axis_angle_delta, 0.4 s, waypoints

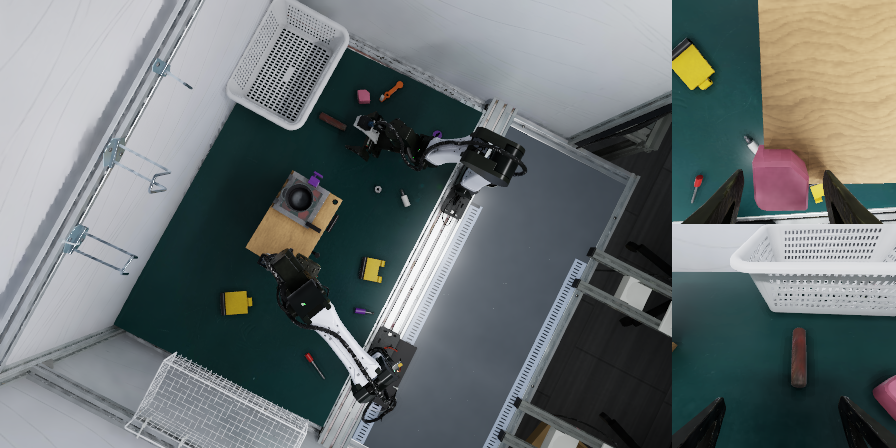R 388 -285 67, 88 12 -46, 9 -99 -7, 92. L 342 162 208, 26 -3 -97, -8 -100 1, 65. Camera 286 43 1378, 2 -4 -100, -89 -46 0

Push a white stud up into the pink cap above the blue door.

right position: 0.0 0.0 0.0
left position: -1.3 0.2 4.6; rotation: 0.41 -0.52 -0.74 0.2; gripper: 6.6
